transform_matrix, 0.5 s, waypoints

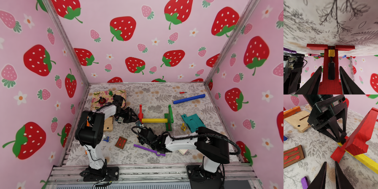R 237 75 79, 69 44 -58, 60 -80 10, 22. L 336 108 71, 3 -74 -67, 100 5 -2, 44. Camera -107 71 893, 63 -1 -78, -2 -100 0
right matrix: 0.416 0.597 0.686 0.237 0.418 -0.795 0.438 0.075 0.807 0.105 -0.581 0.079; gripper: 0.022
left matrix: -0.048 0.998 0.029 0.336 0.666 0.053 -0.744 0.108 -0.745 -0.017 -0.667 0.071; gripper: 0.044

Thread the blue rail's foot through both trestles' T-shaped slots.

right gripper: 0.021
left matrix: -0.033 0.999 0.024 0.337 0.634 0.039 -0.773 0.103 -0.773 -0.010 -0.635 0.077
